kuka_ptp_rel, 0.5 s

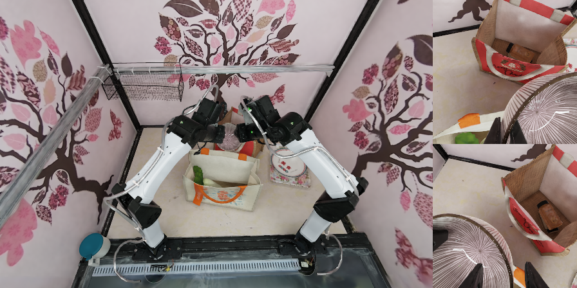R joints 40 98 120 -68 8 20, 346 -47 373, 62 34 -71, 34 -93 -14, 41. L joints -39 99 118 -66 -8 -19, 353 49 357, 62 -31 -72, -33 -94 12, 7. Camera -131 68 878, 64 -2 -77, -3 -100 1

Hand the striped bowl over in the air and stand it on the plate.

R: PTP_REL {A1 0.08, A2 0.32, A3 0.45, A4 -0.35, A5 0.03, A6 0.12}
R: GRIP(19.1)
L: GRIP(0.0)
